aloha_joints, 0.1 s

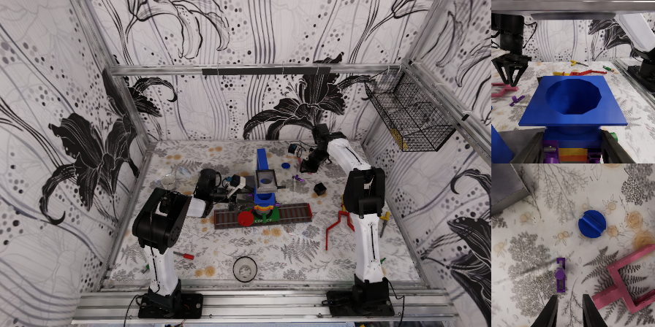R joints 7 140 125 -61 -16 -55, 523 -199 73, 21 30 -93, 89 -45 5, 25. L joints -17 111 48 44 72 16, 327 33 149, -2 -99 -13, -100 2 0, 54. Camera -129 58 897, 64 0 -77, -1 -100 -1
[-0.290, 1.932, 0.836, 0.774, 1.258, 0.280, 0.59, 0.119, 2.436, 2.185, -1.073, -0.278, -0.966, 0.28]

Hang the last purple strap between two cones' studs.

[-0.287, 1.944, 0.830, 0.740, 1.254, 0.279, 0.15, 0.142, 2.481, 2.258, -1.169, -0.247, -0.940, 0.30]
